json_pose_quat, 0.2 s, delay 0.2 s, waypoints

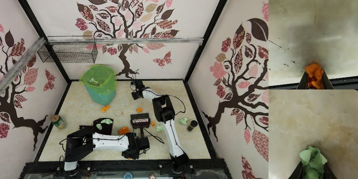R 556 -73 14, 49 29 -82, 50 -87 0, 35. L 72 -37 14, -1 -1 -100, -19 -98 1, 21. Camera -127 -53 901, 65 -1 -76, -2 -100 0
{"right": {"position": [0.556, -0.073, 0.014], "rotation": [0.078, -0.922, -0.247, -0.288], "gripper": 0.035}, "left": {"position": [0.072, -0.037, 0.014], "rotation": [0.003, 0.996, -0.094, -0.005], "gripper": 0.021}}

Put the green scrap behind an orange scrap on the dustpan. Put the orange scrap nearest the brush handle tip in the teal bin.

{"right": {"position": [0.554, -0.075, 0.068], "rotation": [0.076, -0.923, -0.247, -0.284], "gripper": 0.000}, "left": {"position": [0.072, -0.037, 0.070], "rotation": [0.006, 0.996, -0.092, -0.003], "gripper": 0.000}}
